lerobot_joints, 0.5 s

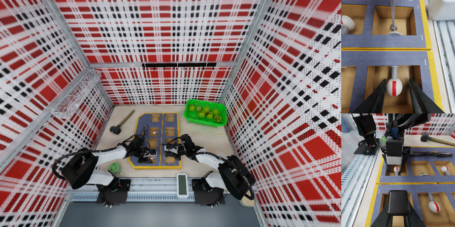R joints 34 74 26 4 -45 -35, 176 -41 105, 3 87 -49, 100 -2 2, 16. L joints -35 81 30 -16 32 49, 168 79 32, -3 -63 -78, -100 2 2, 46. Camera -123 -76 892, 65 1 -76, 0 -100 -1
{"right_j1.pos": 34.2, "right_j2.pos": 73.6, "right_j3.pos": 25.8, "right_j4.pos": 3.9, "right_j5.pos": -44.8, "right_j6.pos": -35.2, "right_grip.pos": 17, "left_j1.pos": -34.8, "left_j2.pos": 80.7, "left_j3.pos": 30.1, "left_j4.pos": -15.5, "left_j5.pos": 32.1, "left_j6.pos": 49.4, "left_grip.pos": 49}

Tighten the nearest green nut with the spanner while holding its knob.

{"right_j1.pos": 34.6, "right_j2.pos": 73.6, "right_j3.pos": 25.7, "right_j4.pos": 4.7, "right_j5.pos": -44.6, "right_j6.pos": -34.3, "right_grip.pos": 0, "left_j1.pos": -35.3, "left_j2.pos": 81.0, "left_j3.pos": 30.8, "left_j4.pos": -14.9, "left_j5.pos": 29.8, "left_j6.pos": 48.3, "left_grip.pos": 49}
